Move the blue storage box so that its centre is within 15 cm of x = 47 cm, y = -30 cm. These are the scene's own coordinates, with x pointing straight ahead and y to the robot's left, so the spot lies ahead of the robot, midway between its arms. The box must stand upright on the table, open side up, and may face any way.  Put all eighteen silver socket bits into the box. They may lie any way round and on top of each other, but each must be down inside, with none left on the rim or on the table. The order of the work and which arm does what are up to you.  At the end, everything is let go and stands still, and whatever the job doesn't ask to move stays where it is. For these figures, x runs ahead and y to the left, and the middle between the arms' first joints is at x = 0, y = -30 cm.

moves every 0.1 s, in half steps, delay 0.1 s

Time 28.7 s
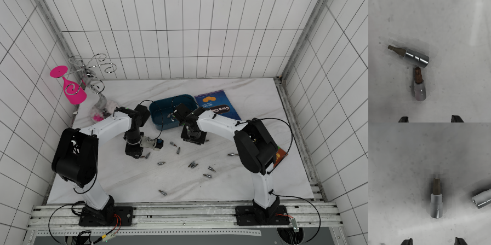C556 R509717374501597523596506472033 L447716357498600493499493400033

R513488509509504496500
R510488507508504497500
R507488504505502498500
R504488505505502498500
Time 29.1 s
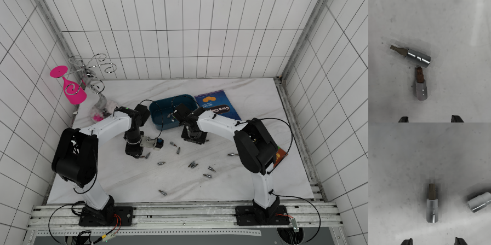C556 R510717375503597525596504471033 L447716357498600493499493400033

R504488505
R504488505
R504488505
R505488503
R504488502
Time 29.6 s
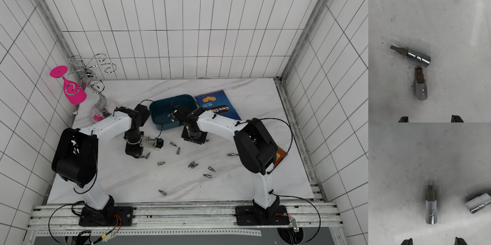C556 R510717375504597526596504471033 L447716357498600493499493400033

R504488502
R502488501
R502488501
R502488501
R502488501
R502488501
R502490501
R500490500
R500490500
R500490500
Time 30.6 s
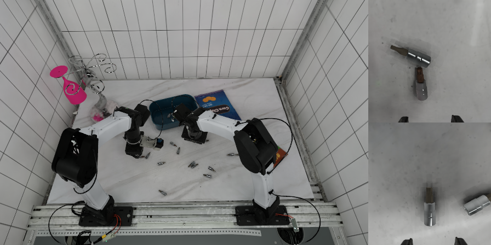C556 R511717375505596526595503470033 L447716357498600493499493400033

R502506505504498505500 L496520500503500499500
R503522508506498505500 L492538503505500498500
R501532512508496506500 L491554504509500496500
R496536520508496506500 L493562505509502496500
R492528523509496509500 L497552510512504495500
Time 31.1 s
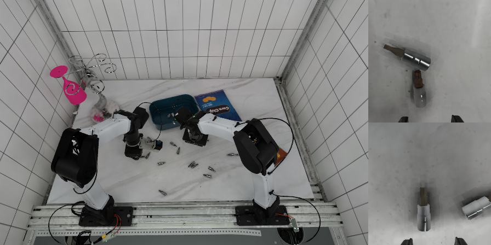C556 R512722375503596527596505471033 L445721356499600494500494400033

R492526523510496507500 L502542513514504496500
R496526516508496506500 L503534511512504495500
R495524513506496505500 L503528508509502496500
R496518512504496505500 L503520506506502497500
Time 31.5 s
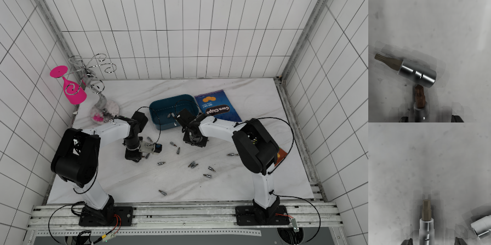C556 R511725376501595531596509472033 L445726358501600499499499400033

R496512512 L503516504
R496508512503498504467 L502514501503502499467
R497506510502498501467 L500512500502502501467
R499508506500498500486 L499512497500502500486
